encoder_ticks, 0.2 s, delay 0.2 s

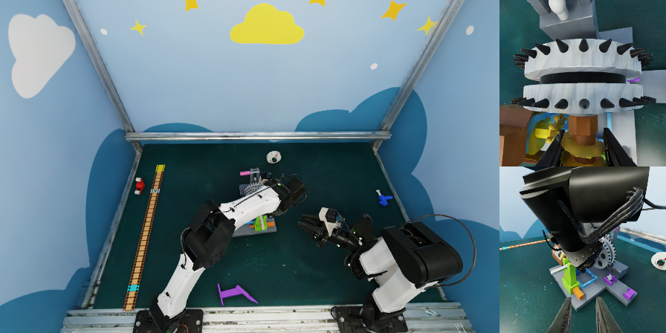R joints 15 96 8 85 -49 -3, 272 -122 138, 50 86 -4, 87 -50 0, 26. L joints -49 127 104 -60 -35 -50, 362 22 86, 48 29 -83, 12 -96 -26, 38. Camera -112 78 906, 63 -3 -78, -2 -100 2
2220,3139,2135,3020,1488,2014,26,1488,3491,3233,1360,1655,1482,38

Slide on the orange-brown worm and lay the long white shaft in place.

2220,3139,2135,3020,1488,2014,26,1486,3491,3235,1343,1649,1473,53
